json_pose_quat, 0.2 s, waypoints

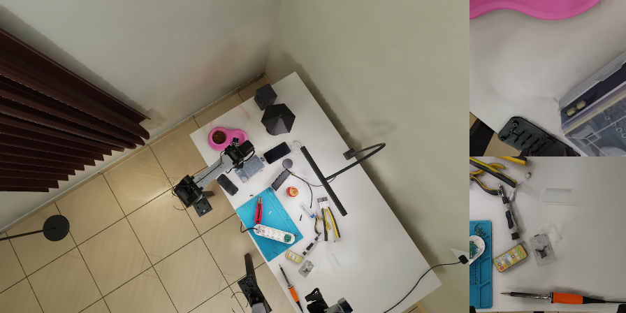R 274 -343 309, 47 2 -88, 1 -100 -1, 95. L 262 346 109, -6 2 -100, 78 -63 -5, 24. Camera 207 216 1360, 7 12 -99, 85 -52 -1
{"right": {"position": [0.274, -0.343, 0.309], "rotation": [0.008, -0.970, -0.003, -0.242], "gripper": 0.095}, "left": {"position": [0.262, 0.346, 0.109], "rotation": [0.019, -0.902, -0.430, 0.022], "gripper": 0.024}}

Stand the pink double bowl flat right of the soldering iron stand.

{"right": {"position": [0.273, -0.343, 0.309]}, "left": {"position": [0.256, 0.382, 0.123], "rotation": [-0.001, -0.895, -0.446, 0.005], "gripper": 0.025}}
